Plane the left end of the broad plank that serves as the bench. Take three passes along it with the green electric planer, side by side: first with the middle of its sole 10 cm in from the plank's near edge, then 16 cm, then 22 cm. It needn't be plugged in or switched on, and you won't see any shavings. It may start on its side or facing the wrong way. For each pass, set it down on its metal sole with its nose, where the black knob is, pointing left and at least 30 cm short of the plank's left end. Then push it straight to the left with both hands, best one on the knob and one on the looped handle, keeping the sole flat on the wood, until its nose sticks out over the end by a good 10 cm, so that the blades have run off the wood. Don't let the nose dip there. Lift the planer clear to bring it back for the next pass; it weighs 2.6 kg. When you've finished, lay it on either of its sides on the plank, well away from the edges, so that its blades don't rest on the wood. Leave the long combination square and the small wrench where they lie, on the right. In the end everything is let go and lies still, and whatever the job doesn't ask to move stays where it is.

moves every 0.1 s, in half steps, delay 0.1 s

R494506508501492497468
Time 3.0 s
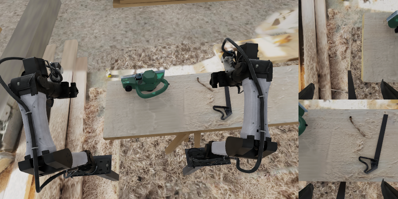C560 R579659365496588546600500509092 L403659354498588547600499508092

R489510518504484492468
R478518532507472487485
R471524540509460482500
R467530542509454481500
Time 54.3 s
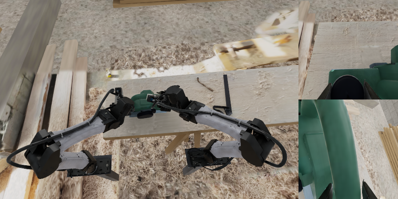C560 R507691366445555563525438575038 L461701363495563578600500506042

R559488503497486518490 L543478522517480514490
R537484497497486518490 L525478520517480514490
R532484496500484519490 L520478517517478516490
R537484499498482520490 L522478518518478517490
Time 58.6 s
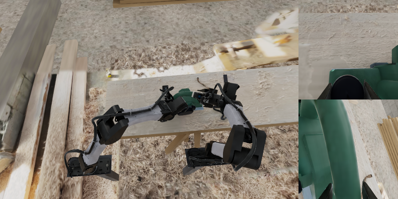C560 R563703376446555564525438575038 L517714372496565576600499506042

R456586438456494534490 L420596479495492545490
R456586438456494534490 L420596479495492545490
R456586438456494533490 L420596477496492547490
R456586438456494533490 L420596477496492547490
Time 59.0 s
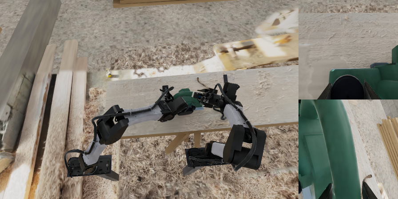C560 R563703376446555564525438574038 L517714372496565576600499506042

R456586438456494533490 L420596479495492545490
R456586438456494533490 L420596479496492547490
R458586438456494533490 L420596477496492547490
R456586438456494533490 L420596477495492545490
R456586438456494533490 L420596479495492545490
R456586438456494533490 L420596479496492547490
R456586438456494533490 L420596477496492547490
R458586438456494533490 L420596479495492545490
R458586438456494533490 L420596479495492545490
R456586438456494533490 L420596477496492547490
R456586438456494533490 L420596477496492547490
R458586438456494533490 L420596477495492545490
R457562448466492532504 L424582484499490544490
R455538457474488531500 L426568490503490545490
R448516468484486528500 L420554493507488544490
R442494476493484525500 L418540498510486541490
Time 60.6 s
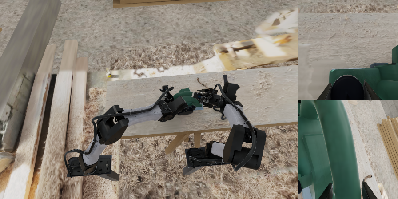C560 R563703376446555564525438574038 L517714372496565576600499506042

R427496474491484526500 L400540495509486541490
R411500471489482526500 L383542492509486543490
R392502469490480528500 L362542488507486542490
R378502464489478531500 L347542485503488543490
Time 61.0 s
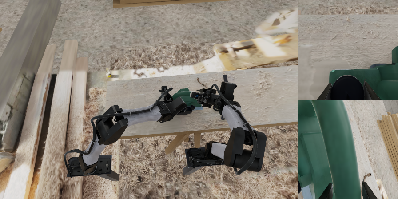C560 R560703376451558565525437574038 L514714372495563578600499507042

R373504462487478531500 L344540481500488542490
R375504461487478531500 L344540481498490542490
R379504460486478529490 L345538481498490540490
R381506459485480528490 L345538481496492541490
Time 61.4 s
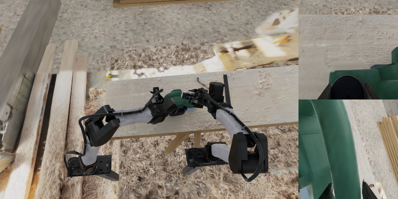C560 R548703376451557566524437573038 L502714371494563578600499508042

R383506459485480526504 L345538479496492541490
R383506461485480526500 L344538477496490541490
R384508463485480526500 L344540477496490541490
R384508465484480524490 L342540478496490541490
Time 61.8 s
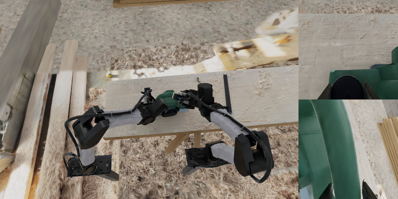C560 R537703375451557566525437573039 L491714370495564577600499508042

R406508466484480524490 L364540479496490541490
R406508468484480522504 L363540477496490541490
R400508468484480522500 L357540477495488539490
R386508470483480520500 L342540471493488540490
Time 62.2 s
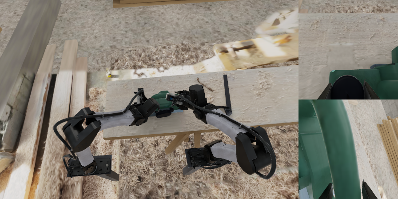C560 R529703374450556566526436573038 L483714369496564576600499506042

R405508471483480520490 L362540474493486540490
R408508472484482517504 L362542474495486539490
R404508473484482517500 L360542472495486539490
R411508475484482515490 L365542470495486539490
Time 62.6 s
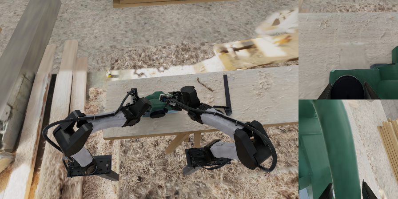C560 R520703373450556566526437573038 L474714369496565576600499506042

R408508474484482515490 L363544469493486538490
R404508473484484515504 L358544468493486538490
R391508473486484515500 L346546464490486536490
R411510475486484515490 L366546466490486536490
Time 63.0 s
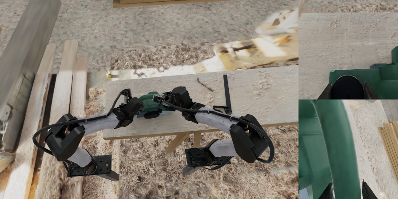C560 R511703372449556565525437574039 L465714368496566575600499506042

R415510476486486515490 L370546465490486536490
R411510475485486513504 L365548464490486535490
R396510476485486513500 L352550460490484535490
R415510476485486513490 L372550460490484535490
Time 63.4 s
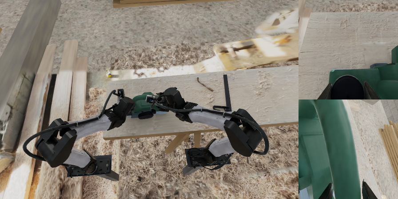C560 R502703371448556565525438574038 L456714367497566575600499506042

R418510477487488512490 L376552459487484533490
R413510477487488512504 L372552458487486531490
R399510477487488512500 L358554454485486532490
R394510476486488510490 L359556451484486530490
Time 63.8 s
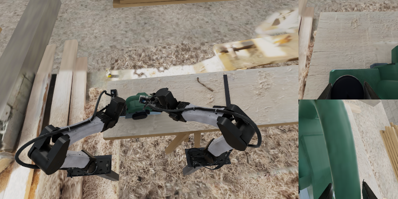C560 R493703371447556564525438575039 L447714366497567574600499506042

R399510477488490510490 L364558452484486528490
R401514476488492510504 L368558453483486526490
R404518475486492509500 L372558452482486524490
R406524473483492507490 L376556450482486524490
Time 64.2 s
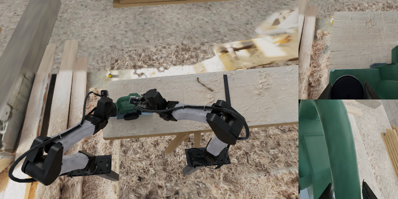C560 R481703370446556563524438575039 L436714366497567574600499506042

R405532471483492507490 L378556452482486522490
R408538468481494506504 L383554452482488522490
R410544467481494506500 L387552451483488520490
R410546465480494504490 L390554450483488518490
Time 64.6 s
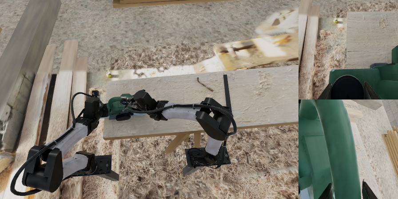C560 R469703370446556563525439575039 L424714365496567574600499506042

R410548465480492504490 L395554451482490516490
R417548467480492504504 L403556450481490512490
R427548466480494504500 L416556451481490512490
R437550467482494501490 L428556451482490510490
